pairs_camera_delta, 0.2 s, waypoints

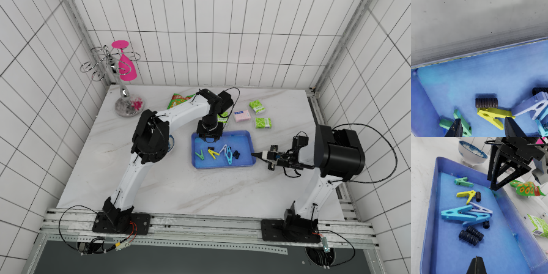R 204 75 899, -93 -14 33, 19 -97 12, 0. L 21 10 934, 3 56 83, 99 11 -11, 40. Camera 833, -1 -57 -82

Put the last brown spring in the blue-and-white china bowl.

R: position x=+2 y=+6 z=+8 rotation rx=-1.7 ry=+2.6 rz=-0.6 | L: position x=+6 y=+8 z=+5 rotation rx=-1.0 ry=-1.0 rz=+1.2 grip=+1
